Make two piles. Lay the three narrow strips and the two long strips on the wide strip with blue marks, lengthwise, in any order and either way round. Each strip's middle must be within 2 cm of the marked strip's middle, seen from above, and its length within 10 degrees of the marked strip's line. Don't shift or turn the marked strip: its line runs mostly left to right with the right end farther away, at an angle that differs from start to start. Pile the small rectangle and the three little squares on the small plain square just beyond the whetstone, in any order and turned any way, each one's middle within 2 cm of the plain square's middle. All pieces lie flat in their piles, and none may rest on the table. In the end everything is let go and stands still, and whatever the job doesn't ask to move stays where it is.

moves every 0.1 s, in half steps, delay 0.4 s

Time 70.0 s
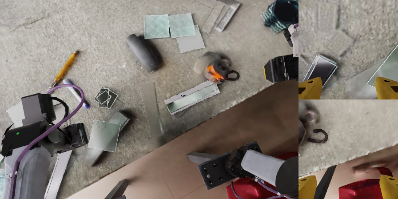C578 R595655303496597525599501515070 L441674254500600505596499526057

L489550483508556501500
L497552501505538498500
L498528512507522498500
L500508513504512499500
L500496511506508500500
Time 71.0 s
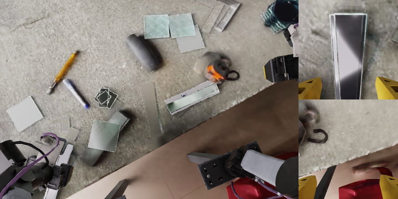C578 R595655303496597525599501515070 L430682236504599510597499474058

L500496506504504499500
L501496509504504499500
L501496509504504499500
L500496506504504499500
L500496506504504499500
L500496506504504499500
L501496509504504499500
L502514507505506498500
L502532507505508498500
L503542503503506497500
L506544502501506496500
L502536505501504496500
L502530507
L502526505
L506524500499504496500
L506530500500504494500
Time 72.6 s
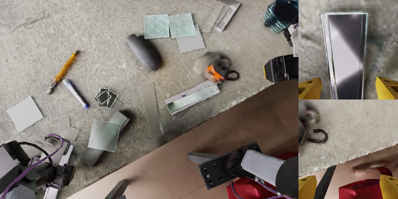C578 R595655303496597525599501515070 L431687236504599511596499472058

L506534500499504496500
L506524500
L504512501501502496500
L504510501501502496460
L504510501501502496460
L507508498499502496460
L508510496499502496468
L507472498501502498468
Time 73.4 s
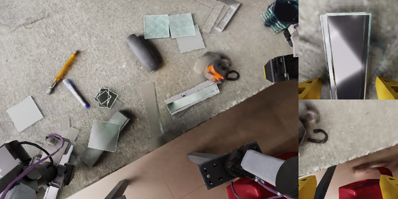C578 R595655303496597525599501515070 L430688237504599511596500472050

L504432501503500499468
L531402513
L554382528
L603422550499506497490
L637468558494510494490
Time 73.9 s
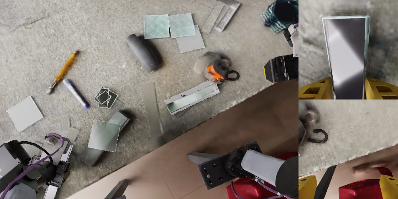C578 R595655303496597525599501515070 L430688237504599512596500472033

L650496561489516494490
L645500563492518499490
L639494574497518503490
L638490584502522505490
L638490588505524504490
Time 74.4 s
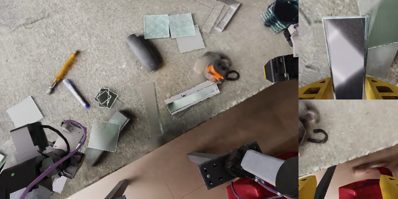C578 R595655303496597525599501515070 L448674247506599515591501458033

L641492593508526503490
L638494584505532504490
L637496575502538507490
L639498574500540506490
L641498574501540504490
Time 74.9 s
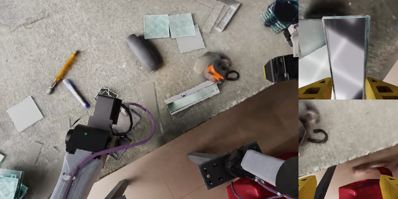C578 R595655303496597525599501515070 L480675258510599506577497436033

L637500568498542506490
L634502563498544506490
L621504554495540507490
L608506543495536507490
L583512530493520508490
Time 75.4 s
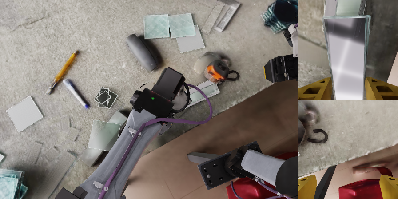C578 R595655303496597525599501515070 L512675275512599506557498418033

L563520521492508510490
L537536509492502510490
L518552504495500509490
L496532499495498507490
L489504502
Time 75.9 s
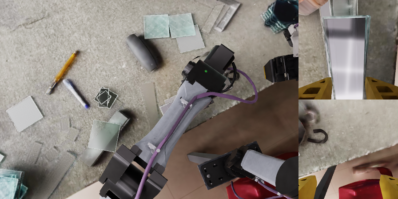C578 R595655303496597525599501515070 L537675288514599506539500408033

L490498503
L491498501
L496498501
L495498502
L495498502
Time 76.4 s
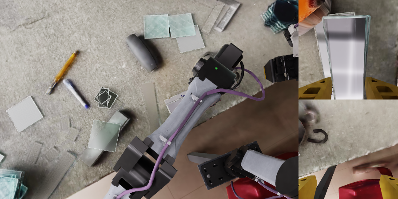C578 R595655303496597525599501515070 L543679290513599504537499407033

L495498502
L497498503
L497498503
L497498503
L497498503
L497498503
L497498503
L494498504
L495508515501502503490
L495518526503506503490
L494534521499506504490
L489550513495504509490
L485544505495504509490
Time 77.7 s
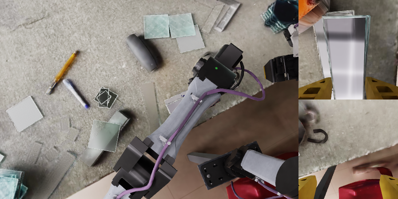C578 R595655303496597525599501515070 L542678290513599504537499407033

L490530505496504505490
L495510502499502504522
L497506501499502502522
L499468497503502499520
L498434493505500498500
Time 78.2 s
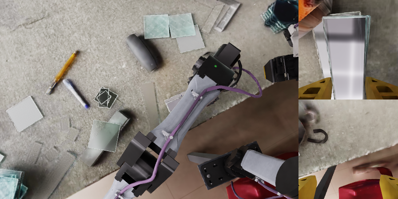C578 R595655303496597525599501515070 L543683291511599503536498407033

L493400495512494485509
L487372502518486473509
L479354494521482465514
L478354496524480458511
L481378500523480455507
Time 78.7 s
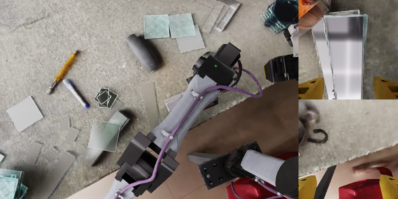C578 R595655303496597525599501515070 L542682291511599502535498406054

L486404497520482456500
L494424498514486467500
L499432497508492477500
L509460503505498485500
L513486505503502491500
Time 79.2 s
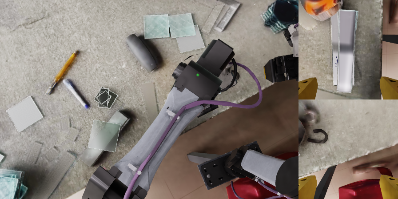C578 R595655303496597525599501515070 L535659287526596513544501410067

L512488507505502493500
L512488507505502493500
L511486506505502493500
L510486508505500493500
L510488508505500493500
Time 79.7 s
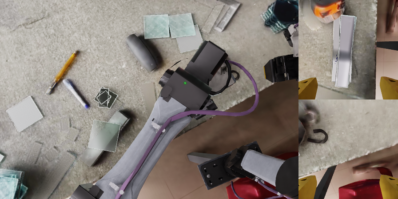C578 R595655303496597525599501515070 L534654285533593517547499412068

L510486508505502493500
L510486508505500493500
L510486508505502493500
L511486506505502493500
L511488506505502493500
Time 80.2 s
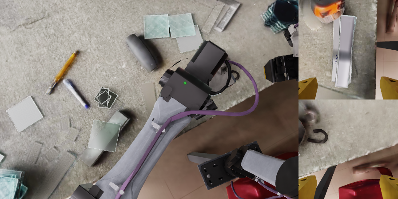C578 R595655303496597525599501515070 L534654285533593517547499412068

L511488506505500493500
L510488508505500493500
L510486508505500493500
L510486508505500493500
L510486508505502493500
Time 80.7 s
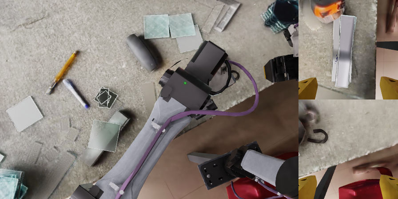C578 R595655303496597525599501515070 L534654285533593517547499412068

L510486508505502493500
L510486508505502493500
L512486507505500493500
L511486506505500493500
L511488506505500493500
L510486508505500493500
L510488508505500493500
L510488508505500493500
done
